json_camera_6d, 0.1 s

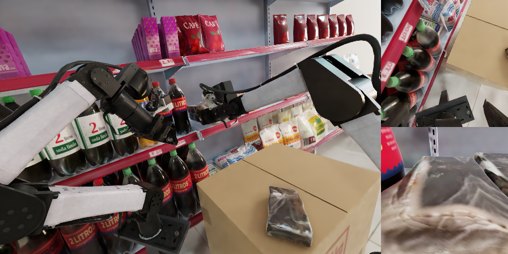R 73 -46 725, -38 9 92, 87 -29 39, 70. L -84 40 481, 51 57 65, 76 6 -64, 92. Camera 827, -18 -94 -30
{"right": {"position": [0.073, -0.046, 0.725], "rotation": [-0.306, -0.952, -0.030, 0.873, -0.293, 0.389], "gripper": 0.070}, "left": {"position": [-0.084, 0.040, 0.481], "rotation": [0.405, -0.821, 0.402, 0.762, 0.060, -0.645], "gripper": 0.092}}

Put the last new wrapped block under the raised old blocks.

{"right": {"position": [0.079, -0.045, 0.692], "rotation": [-0.311, -0.950, -0.017, 0.873, -0.293, 0.391], "gripper": 0.030}, "left": {"position": [-0.084, 0.040, 0.481], "rotation": [0.405, -0.821, 0.402, 0.762, 0.060, -0.645], "gripper": 0.092}}
